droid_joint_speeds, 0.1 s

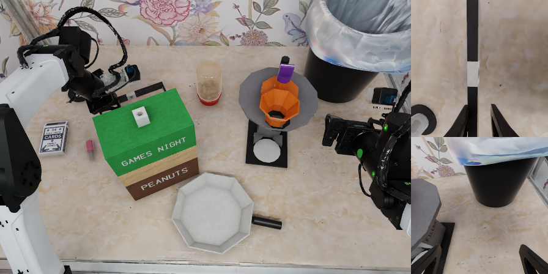R joints 0 69 33 10 1 6, 372 -305 157, 89 -1 -45, -6 -99 -10, 95. L joints 0 123 102 -52 12 65, 478 273 83, 29 -20 -93, -88 -43 -18, 28. Camera 3 -1 710, 51 3 -86, 3 -100 -2

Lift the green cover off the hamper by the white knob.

[0.00, 0.00, 0.00, 0.00, 0.00, 0.00, 0.00, 0.02, -0.23, 0.14, -0.33, 0.09, 0.00, 0.69]
